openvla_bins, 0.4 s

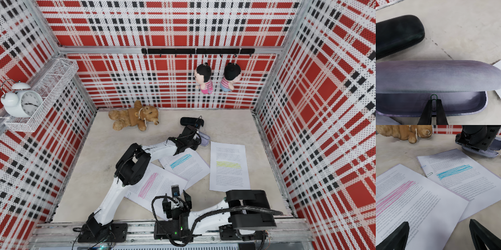R -57 322 789, -19 -42 89, 98 -14 15, 79. L 47 87 1040, 41 -7 91, 84 43 -34, 7. Camera 899, 1 -63 -78

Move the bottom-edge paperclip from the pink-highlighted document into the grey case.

128 128 128 127 128 128 217 128 128 128 128 128 128 0
